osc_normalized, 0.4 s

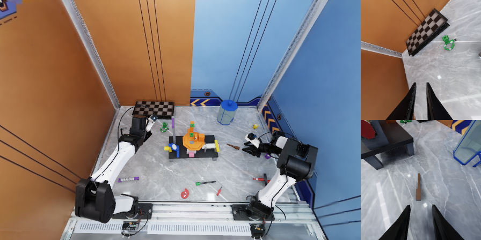R 354 -351 48, 41 66 -63, 86 -50 3, 40. L 385 280 203, 77 14 -63, -36 -72 -60, 20. Camera -131 52 897, 64 1 -77, 1 -100 -1

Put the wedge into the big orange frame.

[0.032, 0.080, -0.061, 0.000, 0.000, 0.000, 0.12, 0.000, 0.000, 0.000, 0.000, 0.000, 0.000, 0.60]
